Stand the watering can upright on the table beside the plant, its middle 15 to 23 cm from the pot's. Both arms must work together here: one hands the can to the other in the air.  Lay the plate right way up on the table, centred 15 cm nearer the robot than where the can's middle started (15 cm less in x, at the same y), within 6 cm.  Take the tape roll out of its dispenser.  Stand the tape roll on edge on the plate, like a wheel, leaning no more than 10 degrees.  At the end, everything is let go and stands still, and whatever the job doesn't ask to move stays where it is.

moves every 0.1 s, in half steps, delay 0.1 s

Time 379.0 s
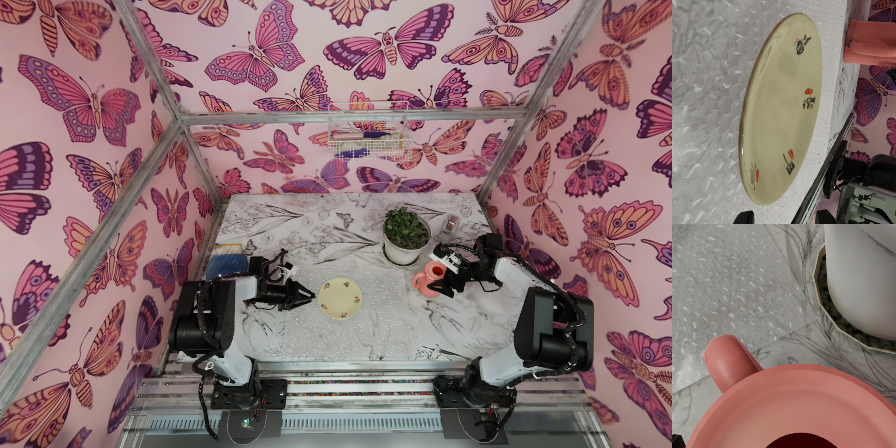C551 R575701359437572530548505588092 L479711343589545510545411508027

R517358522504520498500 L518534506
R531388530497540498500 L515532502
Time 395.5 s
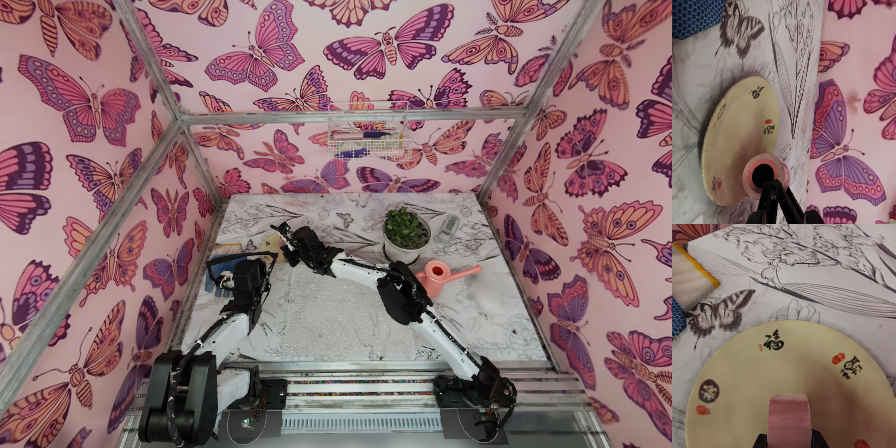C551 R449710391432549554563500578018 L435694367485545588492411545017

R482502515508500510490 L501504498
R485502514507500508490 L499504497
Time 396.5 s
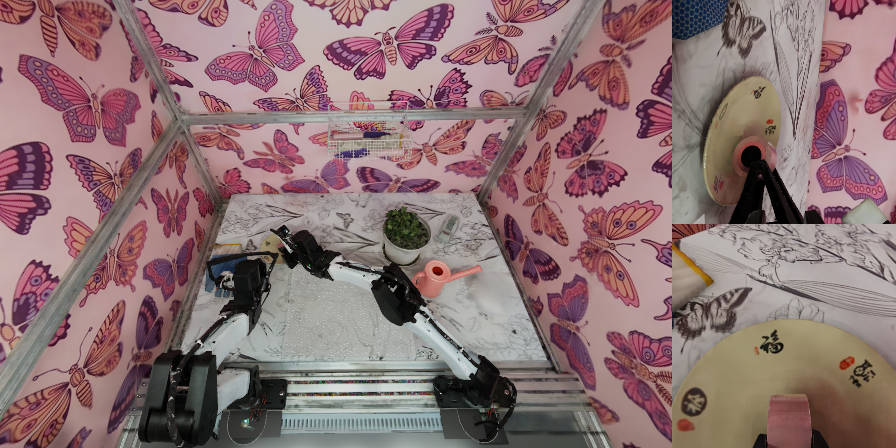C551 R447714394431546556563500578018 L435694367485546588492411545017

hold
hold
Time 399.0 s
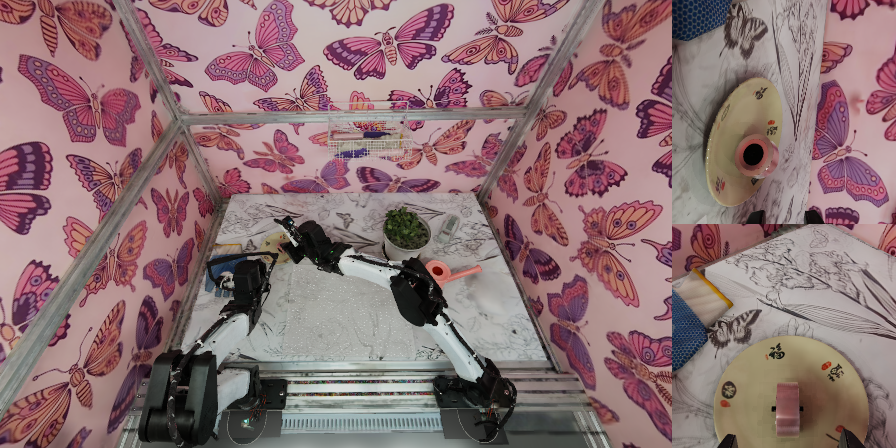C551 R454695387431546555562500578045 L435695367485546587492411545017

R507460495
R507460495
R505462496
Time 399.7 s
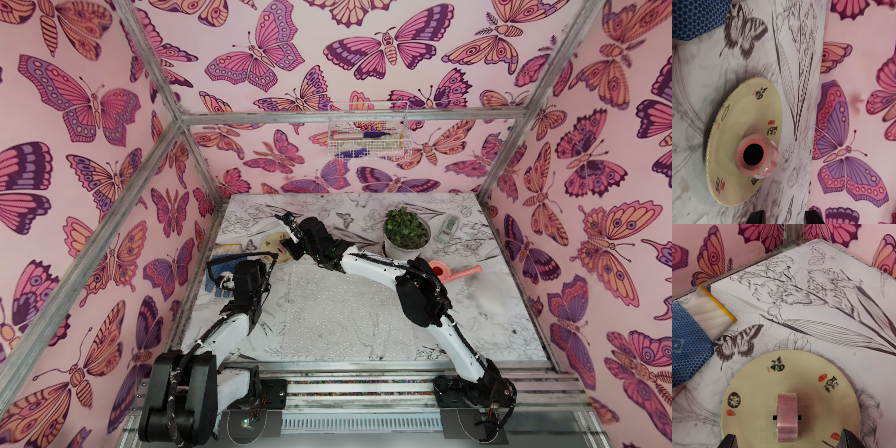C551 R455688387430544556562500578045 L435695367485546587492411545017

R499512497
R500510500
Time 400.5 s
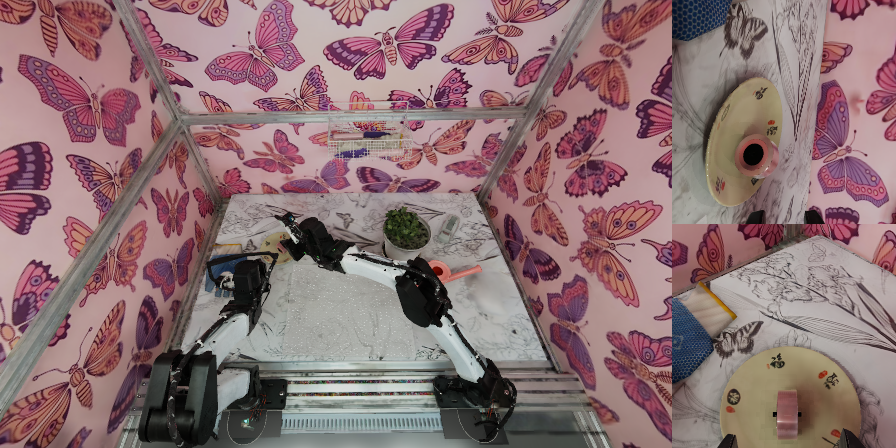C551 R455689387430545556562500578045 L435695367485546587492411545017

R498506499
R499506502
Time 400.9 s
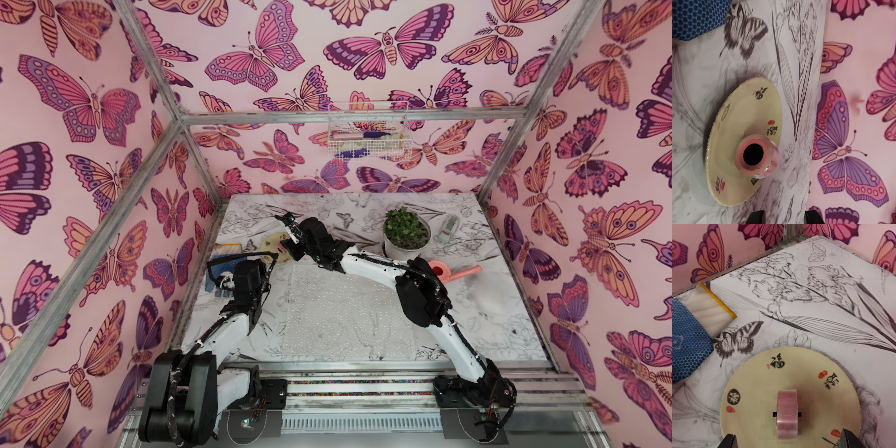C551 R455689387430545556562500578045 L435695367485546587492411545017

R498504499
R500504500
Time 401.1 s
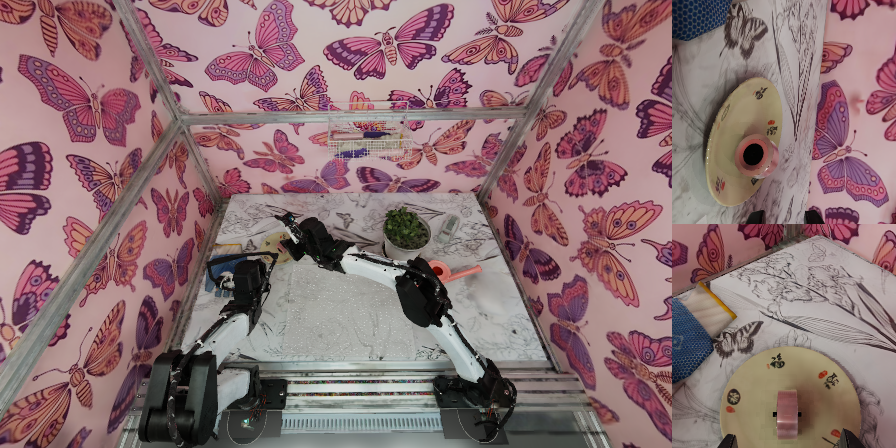C551 R455689387430545556562500578045 L435695367485546587492411545017

R499504502
R499504502
R500504500
R498504499
done
